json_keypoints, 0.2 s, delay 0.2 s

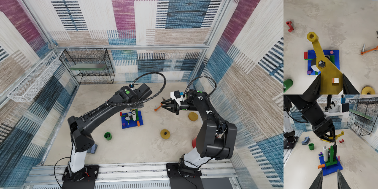R 307 -193 253, 17 97 -15, 98 -17 -1, 23. L 342 -19 216, 52 5 -85, 14 -99 3, 34. Camera -45 -60 794, 62 -1 -78, -3 -100 -1
{"right": {"points": [285.9, -309.9, 270.3, 285.4, -189.2, 253.0, 327.7, -196.7, 252.7]}, "left": {"points": [280.2, -24.3, 318.8, 346.1, -45.7, 217.1, 338.4, 8.0, 215.2]}}

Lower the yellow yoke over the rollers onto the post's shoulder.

{"right": {"points": [285.9, -309.9, 269.8, 285.0, -189.1, 252.7, 328.0, -196.8, 252.3]}, "left": {"points": [282.3, -27.5, 310.4, 344.2, -31.7, 207.2, 341.3, -11.9, 206.5]}}
